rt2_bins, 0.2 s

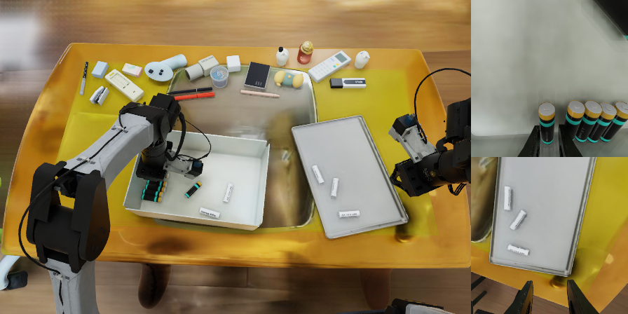R 288 -346 165, 28 10 -95, 33 -94 -1, 36. L 389 203 23, -2 16 -99, -98 18 5, 20. Camera 36 21 818, 44 -3 -90, -6 -100 0

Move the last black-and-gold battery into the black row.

0 128 128 128 128 128 128 156 131 122 137 125 122 141 201
